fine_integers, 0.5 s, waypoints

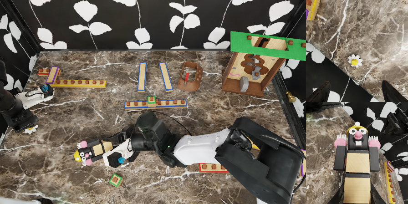R 225 154 93, 5 94 -33, 72 20 67, 31. L 310 428 139, 24 16 -96, -75 -60 -29, 81. Camera 1 5 712, 53 1 -85, 0 -100 -1
22481,15423,9291,-9239,-20798,-15063,3100,30986,42768,13872,-25923,12564,-2097,8115

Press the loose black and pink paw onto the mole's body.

22702,18113,7563,-14586,-19312,-11293,0,30883,43146,14034,-26642,12215,-2195,8228
